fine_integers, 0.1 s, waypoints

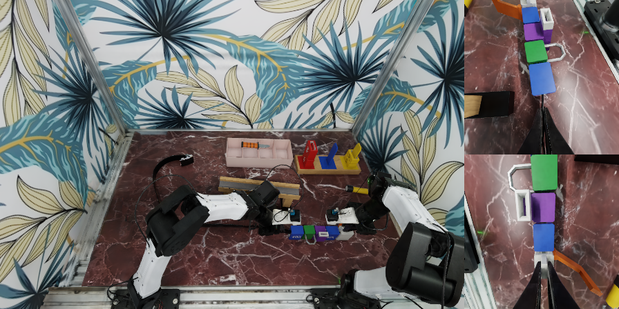R 204 -347 77, 0 21 -98, 100 -2 -1, 8. L 214 -132 40, -12 -66 -74, -98 18 1, 4. Camera -116 55 865, 63 -1 -77, -1 -100 1
20443,-34655,7692,-21304,-20843,-2144,781,21449,-13235,3973,16082,-19204,6139,438

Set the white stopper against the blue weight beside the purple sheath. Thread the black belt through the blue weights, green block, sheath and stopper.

20454,-34584,7676,-21213,-20950,-2089,0,21283,-13215,3894,16150,-19222,5908,0
